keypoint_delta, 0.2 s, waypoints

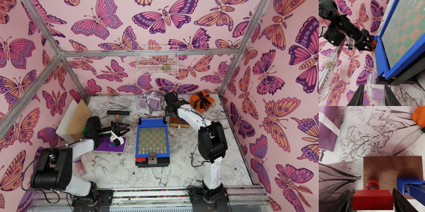R 90 766 553, 5 87 49, 99 1 -11, 62. L -189 722 417, 94 15 32, -5 95 -31, 30. Camera 888, 0 78 63, 100 1 0

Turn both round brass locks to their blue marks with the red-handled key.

R500500500504500500495500501 L497520476507491488508478471
